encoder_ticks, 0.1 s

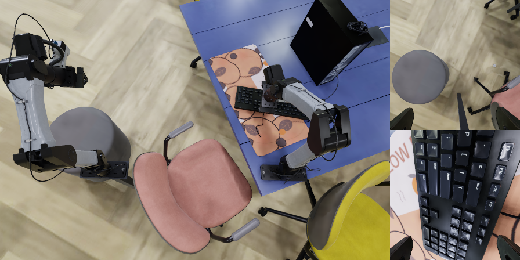R joints 15 92 59 -39 7 108, 335 -331 69, 33 -4 -94, -94 6 -33, 92. L joints 13 76 98 -84 7 12, 271 445 303, 47 0 -88, -1 -100 0, 92. Camera -182 -13 978, 36 1 -93, 2 -100 0
2222,3093,2721,1600,2133,3278,92,2200,2916,3160,1093,2123,2189,92

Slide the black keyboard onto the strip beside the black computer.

2245,3056,2681,1597,2117,3286,92,2200,2916,3160,1093,2123,2189,92
